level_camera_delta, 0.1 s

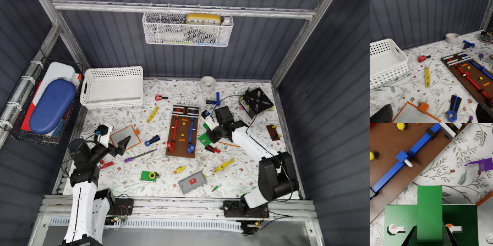R 144 896 437, -28 89 35, 78 -1 62, 26. L -268 780 377, 50 24 83, 85 0 -52, 92. Camera 981, 1 88 48, 100 -2 0

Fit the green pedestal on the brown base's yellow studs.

R453486524505468505474 L500500500500500500500
